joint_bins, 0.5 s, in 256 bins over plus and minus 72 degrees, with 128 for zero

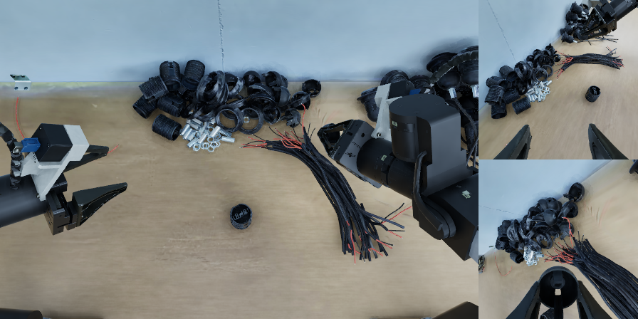R joints 23 68 38 -13 -9 53, 301 -152 127, 60 44 -67, -19 -73 -65, 37. L joints -4 47 36 -30 48 32, 224 170 196, 45 -78 -44, -86 -51 1, 58. Camera 54 -5 687, 35 0 -93, 0 -100 0

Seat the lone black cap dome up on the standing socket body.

121 111 103 165 119 158 88 128 127 128 129 129 128 156
